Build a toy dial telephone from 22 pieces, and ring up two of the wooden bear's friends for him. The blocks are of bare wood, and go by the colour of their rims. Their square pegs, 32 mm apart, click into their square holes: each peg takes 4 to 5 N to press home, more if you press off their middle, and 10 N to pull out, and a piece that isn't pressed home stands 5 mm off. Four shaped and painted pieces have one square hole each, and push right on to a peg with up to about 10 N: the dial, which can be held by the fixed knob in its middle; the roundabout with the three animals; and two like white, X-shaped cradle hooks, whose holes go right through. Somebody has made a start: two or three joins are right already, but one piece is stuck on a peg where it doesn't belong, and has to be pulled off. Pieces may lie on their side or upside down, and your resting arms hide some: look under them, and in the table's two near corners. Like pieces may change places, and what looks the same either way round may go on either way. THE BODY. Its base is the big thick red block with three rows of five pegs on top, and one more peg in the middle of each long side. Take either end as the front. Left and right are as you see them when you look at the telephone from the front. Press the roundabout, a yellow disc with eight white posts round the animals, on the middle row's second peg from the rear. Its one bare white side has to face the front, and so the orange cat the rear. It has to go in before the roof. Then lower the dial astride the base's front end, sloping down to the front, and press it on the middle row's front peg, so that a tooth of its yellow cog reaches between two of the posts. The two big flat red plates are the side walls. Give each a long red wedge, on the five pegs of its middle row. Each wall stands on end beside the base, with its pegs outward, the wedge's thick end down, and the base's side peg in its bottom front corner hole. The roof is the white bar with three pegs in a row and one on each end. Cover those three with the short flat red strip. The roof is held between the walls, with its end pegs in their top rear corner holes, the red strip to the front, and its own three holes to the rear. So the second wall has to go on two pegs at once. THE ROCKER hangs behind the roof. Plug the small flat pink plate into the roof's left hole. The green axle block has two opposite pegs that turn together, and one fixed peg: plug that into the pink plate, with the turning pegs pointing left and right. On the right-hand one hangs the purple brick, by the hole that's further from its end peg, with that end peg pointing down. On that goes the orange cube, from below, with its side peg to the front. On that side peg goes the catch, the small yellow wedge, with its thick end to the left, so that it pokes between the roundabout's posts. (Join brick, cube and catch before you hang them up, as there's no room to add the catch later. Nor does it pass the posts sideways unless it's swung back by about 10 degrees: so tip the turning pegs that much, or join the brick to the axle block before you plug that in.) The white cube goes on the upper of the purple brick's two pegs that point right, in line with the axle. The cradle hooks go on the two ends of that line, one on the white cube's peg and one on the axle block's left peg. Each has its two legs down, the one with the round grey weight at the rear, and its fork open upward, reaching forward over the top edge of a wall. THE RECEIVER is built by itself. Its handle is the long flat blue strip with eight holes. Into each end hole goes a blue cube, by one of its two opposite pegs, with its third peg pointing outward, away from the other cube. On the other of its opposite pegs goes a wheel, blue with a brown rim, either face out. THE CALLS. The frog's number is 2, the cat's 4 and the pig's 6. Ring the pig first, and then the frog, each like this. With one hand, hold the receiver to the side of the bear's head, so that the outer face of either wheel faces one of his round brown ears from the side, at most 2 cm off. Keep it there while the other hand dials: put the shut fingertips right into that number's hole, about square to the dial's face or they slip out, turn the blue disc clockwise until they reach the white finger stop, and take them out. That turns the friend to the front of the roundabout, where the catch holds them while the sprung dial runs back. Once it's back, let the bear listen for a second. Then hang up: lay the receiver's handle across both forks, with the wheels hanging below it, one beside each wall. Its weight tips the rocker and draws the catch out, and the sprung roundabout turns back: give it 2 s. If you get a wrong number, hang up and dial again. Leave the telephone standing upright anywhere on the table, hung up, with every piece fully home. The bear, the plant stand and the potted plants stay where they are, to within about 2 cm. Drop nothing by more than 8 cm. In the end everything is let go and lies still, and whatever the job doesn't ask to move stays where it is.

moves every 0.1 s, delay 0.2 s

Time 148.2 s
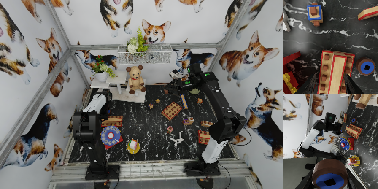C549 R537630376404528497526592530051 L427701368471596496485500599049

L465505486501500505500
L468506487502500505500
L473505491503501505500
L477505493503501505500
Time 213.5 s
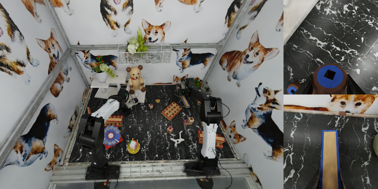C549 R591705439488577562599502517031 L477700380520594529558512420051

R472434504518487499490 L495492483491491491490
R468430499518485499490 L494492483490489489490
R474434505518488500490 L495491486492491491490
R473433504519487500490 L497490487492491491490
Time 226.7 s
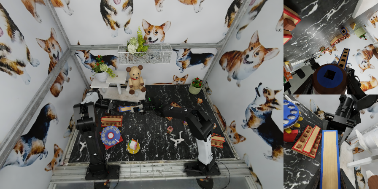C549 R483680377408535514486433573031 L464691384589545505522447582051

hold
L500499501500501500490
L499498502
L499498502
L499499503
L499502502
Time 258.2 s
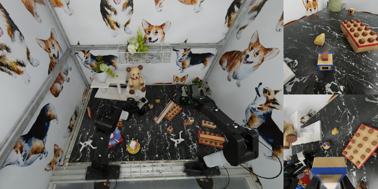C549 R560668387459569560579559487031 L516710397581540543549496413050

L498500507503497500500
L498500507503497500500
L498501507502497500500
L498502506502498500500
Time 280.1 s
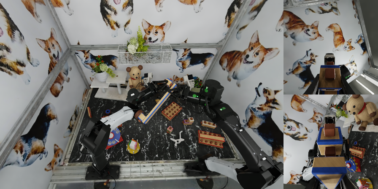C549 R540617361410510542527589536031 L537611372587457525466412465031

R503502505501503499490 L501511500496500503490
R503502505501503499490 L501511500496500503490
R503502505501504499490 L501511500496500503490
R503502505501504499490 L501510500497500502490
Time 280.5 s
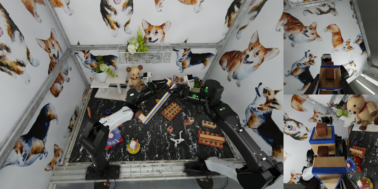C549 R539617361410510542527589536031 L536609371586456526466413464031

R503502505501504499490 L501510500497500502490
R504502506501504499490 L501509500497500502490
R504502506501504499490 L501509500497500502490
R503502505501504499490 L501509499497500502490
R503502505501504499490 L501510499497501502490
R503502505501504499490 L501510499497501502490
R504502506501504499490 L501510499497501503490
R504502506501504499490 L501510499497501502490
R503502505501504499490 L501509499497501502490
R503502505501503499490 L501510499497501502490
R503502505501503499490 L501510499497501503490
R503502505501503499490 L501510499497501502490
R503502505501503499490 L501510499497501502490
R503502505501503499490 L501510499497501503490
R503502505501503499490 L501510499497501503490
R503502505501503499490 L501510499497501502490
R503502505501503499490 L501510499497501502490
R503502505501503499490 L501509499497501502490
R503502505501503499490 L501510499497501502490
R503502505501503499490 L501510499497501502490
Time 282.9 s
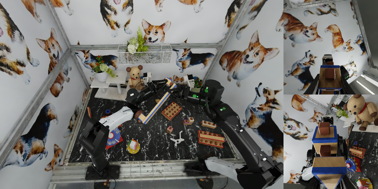C549 R540617360410510542527589537031 L536609371586456526466413464031

R502503505 L501510499497501502490
R502503505500503499490 L501508499498501502490
R502502505 L501506499
R502501505 L501503498
R502501505 L501503498
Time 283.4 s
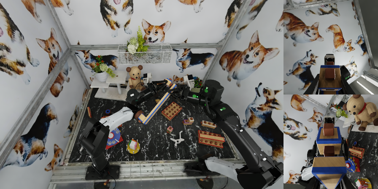C549 R540617360410510542528588538031 L536611371586457527467412465031

R502501505 L500503498
R502501504 L500503498
R502501505 L501503498
R502501504 L501503498
R502501504 L500503498
R502501504 L501503498
R502501504 L501503498
R502501504 L501503498
R502501504 L500503498
R502501504 L500503498
R501501503 L500502498
R501501503 L500502498
R501501502 L500501498
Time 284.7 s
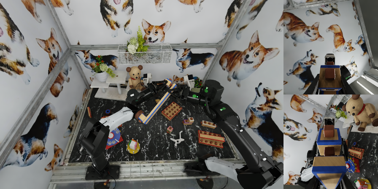C549 R540617361410511543528588537031 L537611371586457527467412465031

L500501498
L500501498
L500501498
L500501498
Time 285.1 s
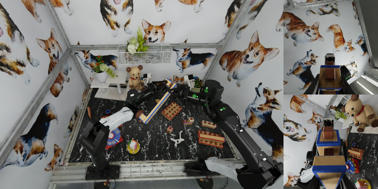C549 R540617361411511545529588537031 L537611371586457527467412465031

L500501498
hold
hold
hold
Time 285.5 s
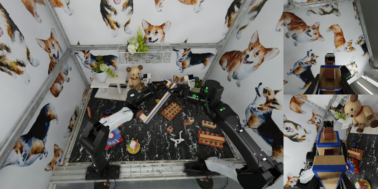C549 R540617362412511545530588537031 L537612371586458527468412466031

R498500498
R497500497
R497500497
R497500497
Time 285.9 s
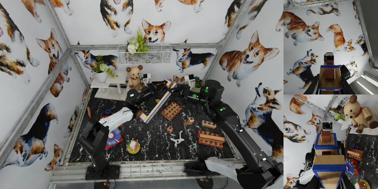C549 R541617362412511546530588537031 L536611371587458527468412466031

R497500497 L503501503499500499490
R497500497 L505502504499500497490
R497500497 L505503505499501497490
R497500497 L506503504
R497500497 L506504505
R497500497 L506505505
R498500497 L506505505
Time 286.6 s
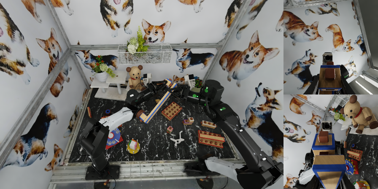C549 R541617362412511546530588537031 L536611371586457526466412466031

R498500497 L506506505
R498500497 L506505505
R498500497 L506506505
R498500497 L506506506
R498500497 L506506506
R498500496 L507506506
R498500497 L506506506
R498500497 L506506506
R498500497 L506506506
R498500497 L506506506
R498500496 L507506506
R498499496 L506505505
R498499496498498502490 L505503504
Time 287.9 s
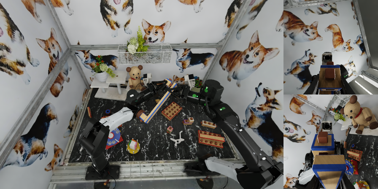C549 R541618363412511546531587538031 L536611371586456526465412467031

R499498495498498502490 L503499501
R498497495498498502490 L503499501
R498497494498498502490 L503499501
R498497494498498502490 L503499501
R498497495498498502490 L503499501
R498497494498498502490 L503499502
R498497494498498502490 L503499502
R498497494498498502490 L503499501
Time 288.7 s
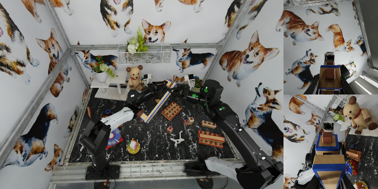C549 R541618363412511547531587538031 L537612371586456526466412467031

R498497494498498502490 L502499501
R497497494498497502490 L502499500
R497497494498497502490 L502499500
R497497494498497502490 L500499503501499499490
R498497494498497502490 L499500506
R498497494498497502490 L498500508501498498490
R497497493498497502490 L497501511501498498490
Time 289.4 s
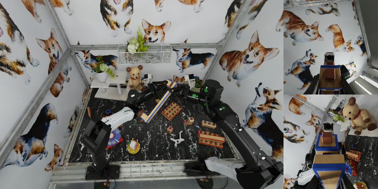C549 R541618364413511547532587538031 L537612372586456526465412467031

R497497493498497502490 L496502511500498498490
R497497493498497502490 L496502510
R497497492498497502490 L495500509
R497497492498497502490 L494498507501497499490
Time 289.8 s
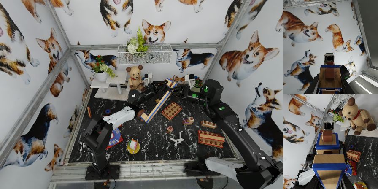C549 R541618364413511548532587537031 L538613373585455526464413466031

R497497492498497502490 L494498507501497499490
R497497492498497502490 L494499507500497499490
R497497492498497502490 L494499508500497499490
R497497492499497502490 L494500508
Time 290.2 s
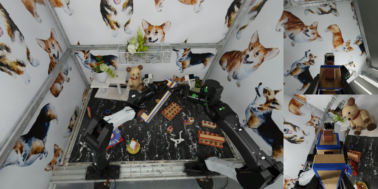C549 R541618364413511548532587537031 L538613373585454525463413466031

R497497492499497502490 L495500508
R497497492499497502490 L495500508
R497496492499497501490 L495501508
R497496492499497501490 L495500508
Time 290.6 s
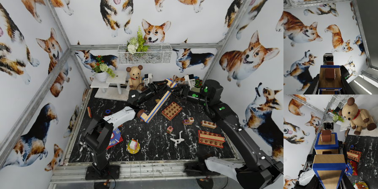C549 R541618364413511548531588536031 L538612373585454525463414466031

R497496492499497501490 L495500508
R497496492499497501490 L495500508
R497496492499497501490 L495501508
R498496492499497501490 L495500508
R498496493500497501490 L495500507
R499496493500497501490 L495499506
R499496494 L495499506
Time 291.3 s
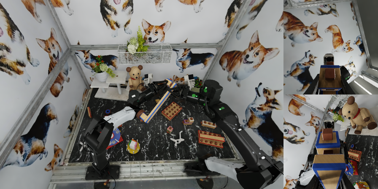C549 R541618364413511548531588536031 L538613373585454526463413466031

R499496494 L495499506
R500496494 L495499506
R500496494 L495499506
R499496494 L496499504
R499496494 L497499503
R500496494 L498499503
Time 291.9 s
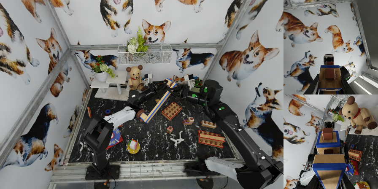C549 R541618364413511548530589535031 L538613373585454526463413466031

R499496494 L498500503
R499496494 L498500503
R499496494 L498500503
R499496494 L498500502
R499497494 L499500500500500501490
R500497494 L502501497498500502490
R500497494 L503502495497500502490
R500497495 L502502496497500502490
R500497495 L500500496
R500497495 L499499496
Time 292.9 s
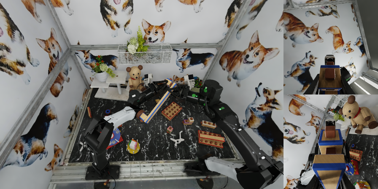C549 R541618364412511547530589535031 L538613374585454527464413467031

R500497495 L498498496
R500497495 L498498496
R500497495 L498497495
R500497495 L498497495
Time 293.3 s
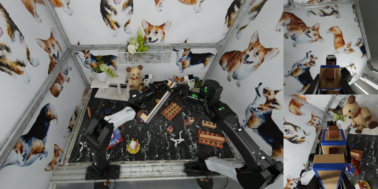C549 R541618363412511547530589535031 L539614374585455528464412468031

R501497496 L498497495
R501498497 L498497495
R501498498 L498497495
L497497495
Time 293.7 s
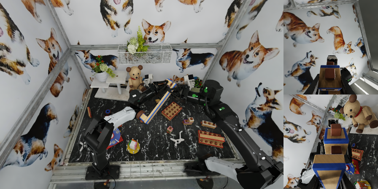C549 R541618363412510546529589536031 L539614374585455528464412468031

L497497496
L498500497
L500504499
L500505500
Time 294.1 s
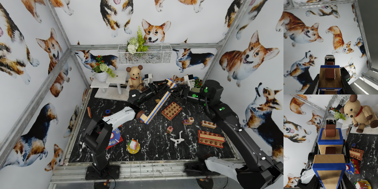C549 R540618363412510546529589536031 L538612373585455528464412468031

L500505500
L500505500
L500505500
L500505500
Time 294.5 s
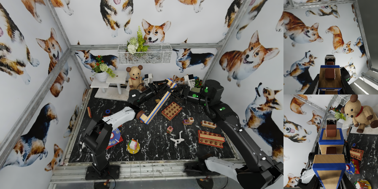C549 R541617362411510545529589536031 L538612373585455528464412468031

L500503500
hold
hold
hold
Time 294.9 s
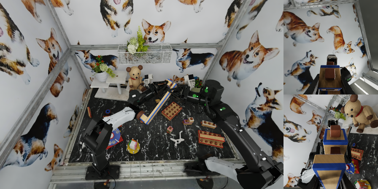C549 R541617362411510545529588536031 L538613373585456528465412469031

L496497497501498500490
L493494494501496500490
L494494494501496500490
L497494497
hold
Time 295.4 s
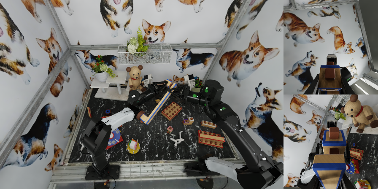C549 R541617362411510545529588536031 L537613372585456530466412468031

L501504504
L502505504
L501504503
L502504503
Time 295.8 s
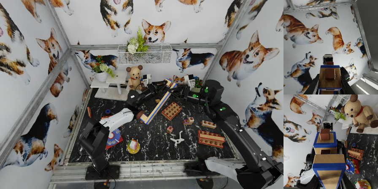C549 R541617362411510545529588536031 L536611371584455531466412466031

L502504503
L501504503
L502504503
L502504503
L502504503
L502504503
L502504503
L502504503
L502504502
L502504502
L501504502
L502504502
L501504502
L501504502
L502504502
L501504502
L502504502
L502504502
L502504502
L501504502
L502504502
L501504502
L501503502
L502504502
L502504502
L501504502
L501504502
L501504502
L502503502
L502504502
L501503502
L501503502
L501503502
L501503502
L501503502
L501503502
L501503502
L501502501
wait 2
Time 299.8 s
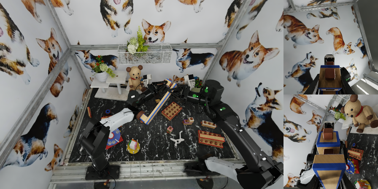C549 R541617362411510545529588536031 L537612372584456531466412466031

hold
L502499498
L504499495500502500490
L505499494
L506499493500503500490
L507499491500503500490
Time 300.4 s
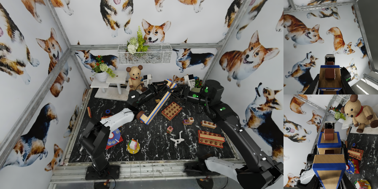C549 R541617362411510545529588536031 L537612371584456531466412466031

L507499492
L507499492
L506499492
L506499492
L506499492
L506499492
L506499492
L506499492
L506499493
L505499494
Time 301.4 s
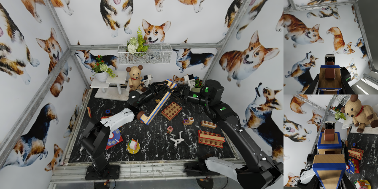C549 R541617362411510545529588537031 L537612371584456531466412467031

L504499494
L504499494
R500503503499501500490 L505497490502503500490
R500506504498502499490 L505495486504504500490
R501507505498502499490 L505493485504504499490
R502509507497503499490 L504491484505504499490
R502510507497503499490 L503489483505504498490
R502511509496504498490 L500487485506503498490
R502511510496504498490 L498486486506503497490
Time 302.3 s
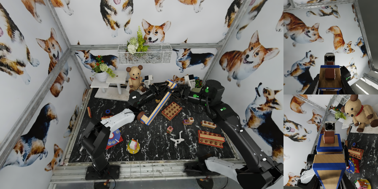C549 R541617361411510545529589536031 L539612370585456530466412467031

R502512510496504498490 L498484485506503497490
R503513510496505498490 L498484484507503497490
R502513510495505498490 L497483484507503496490
R501511509496504498490 L500487484506504498490
R500509508497503499490 L503492484505505499490
R499505506499502499490 L505497486503505501490
R498503504500501500490 L506501489502504502490
R499502503 L503501494501502501490
R499501502 L500500499501500500490
R499501502
R499501502
R499501502 L500500498
R499501502 L500500498
R499501502 L500500498
R499501502
R499501502
R499501502
R500496499502500500490 L501504499499498501490
R501491495503499501490 L502507500497496501490
R500493497503499501490 L507507493498500502490
R499493499504499501490 L512506485499504503490
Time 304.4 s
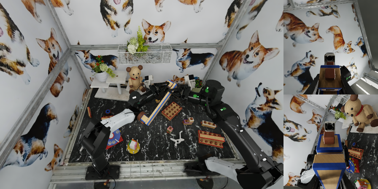C549 R541617361411511545529589536031 L539612370585456530466412466031

R498494502504499501490 L516506477501509504490
R497496504503499501490 L520507470502513505490
R496498506 L523508463502516506490
R495499508 L527509457503519507490
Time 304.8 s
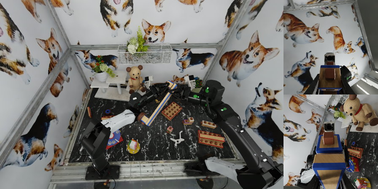C549 R541618361411512544529589535031 L539613369584455531466412466031

R493502507501498501490 L531510446505523508490
R491504506500497500490 L535512436506528510490
R489505503500495500490 L535513433506530510490
R488505500499493501490 L535513431507531511490
R487504497499492501490 L535514428507533511490
R486506495499490501490 L536515426507534512490
R486506495499490501490 L536515426507534512490
R486506495499490501490 L536515426507534512490
R492499500501495501490 L526511451504522509490
R498492504504500502490 L516507476501510505490
R499490501505500502490 L509506488499505504490
R499489499505499502490 L503505499498500502490
R500487497505499502490 L494504512496494500490
R501485494506498503490 L485503525494488499490
R501485494506498502490 L486503523495489499490
R501485494506498502490 L487503522495489499490
R501485494506499502490 L487503522495489499490
R501485495506499502490 L487503522495489499490
R500492499503500502490 L494501510497494500490
R498498503501500501490 L502498498499499500490
R498498503 L502498498
R498498503 L501498499
R498497503 L501498499
R498497503 L501498499
R498498503 L501498499
R498498502 L501499499
R498498503 L501498499
R498498503 L501498499
R502498505502502500490 L501496493500501499490
R507498507502505499490 L501494487501503498490
R506500509501505499490 L505494480502506499490
R505501510501505499490 L509494474503509500490
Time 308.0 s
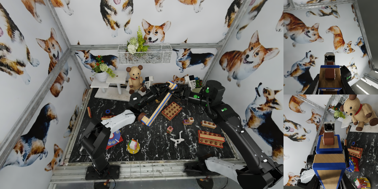C549 R541618361411512544530589535031 L539613369584455531466412466031

R503502512501505500490 L513493466504513501490
R502503514501505499490 L518494457506517502490
R502505515500505499490 L521495450507520503490
R502507517500505499490 L524495444508523504490
R499509516500504499490 L528498433509528506490
R497512514499502498490 L532501422510533508490
R495512511499500498490 L533503419510535509490
R493512508499498499490 L534505417510537510490
R492511505499495499490 L534508415510539511490
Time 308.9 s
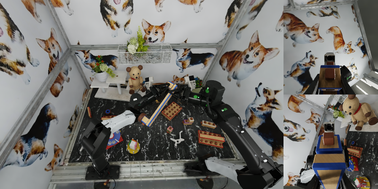C549 R542618360411513544530589535031 L540613368584455531465412467031

R490512502498494499490 L535510412510541512490
R490512503498494499490 L534510413510540512490
R490511503498495499490 L533510414511539512490
R498506509500501500490 L523501440508526507490
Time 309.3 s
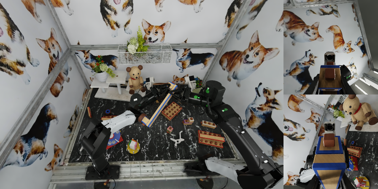C549 R542619360411513544530589535031 L540613367584455531465412468031

R505499515502507500490 L512493465506513502490
R506496512502506501490 L506492477505508500490
R505495510502505501490 L500491488503503499490
R506494508503505501490 L492490501501497497490
R506491504503504501490 L484489514499491496490
R506491504503504501490 L485489512499492496490
R506491504503504501490 L485489511500493496490
R506491504503504501490 L487490510499493496490
R506491504503504501490 L487489509500493496490
R502494502502502501490 L495494504499496498490
R497498501501499501490 L501498499499498500490
R497498501 L500498501
R498498501 L499498502
R498498501 L499498502
R497498501 L499497502
R497498501 L499498502
R497498501 L499498502
R497498501 L499498501
R497498501 L499498501
R497498501 L499498502499498500518
R497498501 L499498501499498500518
R497498501 L499498501499498500516
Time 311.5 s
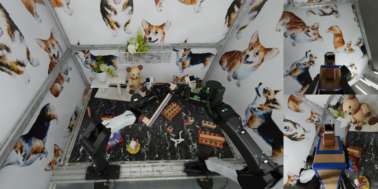C549 R542619360411513544530589535031 L540613368584455531465412467031

R498498501 L499496499
R498498501 L499495496
R498498502 L499494495
R498498502 L499494495
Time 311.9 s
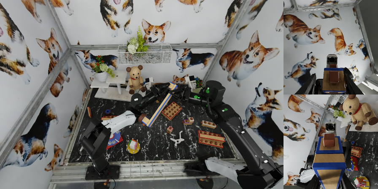C549 R542618360411513544530589535031 L540614369583456534467411468047

R499498502 L499494494
R499498502 L494497492
R499499502 L488500490
R499498501 L478504489502501500500
R499497501 L470507489502500501500
